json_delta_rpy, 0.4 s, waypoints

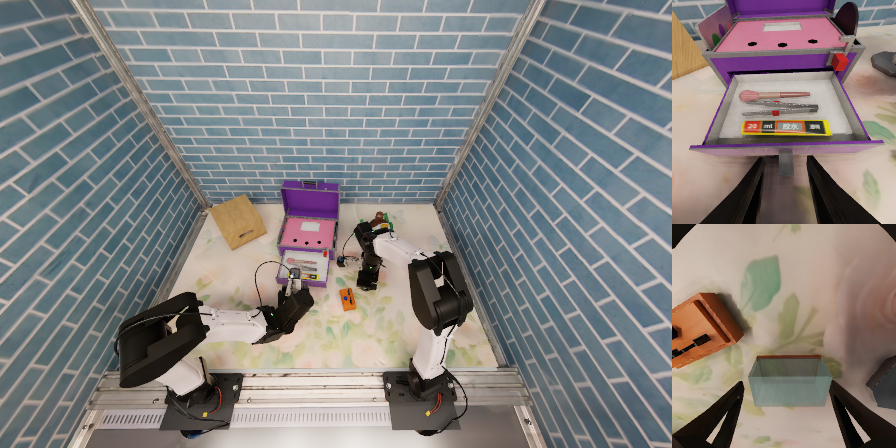R 325 -182 34, 0 3 -100, 97 -22 -1, 89. L 289 60 44, 85 -8 -53, -9 -100 0, 43. Camera -54 -58 801, 64 -1 -77, -1 -100 1

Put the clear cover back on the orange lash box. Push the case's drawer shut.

{"right": {"position": {"x": 4.1, "y": 3.4, "z": -7.1}, "rotation": {"roll": 0.5, "pitch": -0.4, "yaw": 0.2}, "grip": 0.97}, "left": {"position": {"x": -0.2, "y": -0.6, "z": 0.3}, "rotation": {"roll": 0.0, "pitch": 0.9, "yaw": 0.1}, "grip": 0.48}}
